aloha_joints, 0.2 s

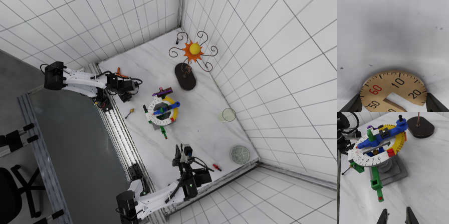R joints -11 92 77 -68 -59 -66, 323 -221 208, 21 84 -50, 89 -37 -25, 23. L joints -21 71 32 -50 0 -27, 156 245 15, 0 0 -100, 10 -99 0, 77. Camera 297 -149 976, 8 16 -98, 89 -45 0
[-0.358, 1.246, 0.563, -0.878, 0.005, -0.475, 0.78, -0.190, 1.606, 1.341, -1.182, -1.038, -1.157, 0.23]

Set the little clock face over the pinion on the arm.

[-0.358, 1.246, 0.563, -0.878, 0.005, -0.475, 0.36, -0.190, 1.606, 1.341, -1.182, -1.038, -1.157, 0.23]
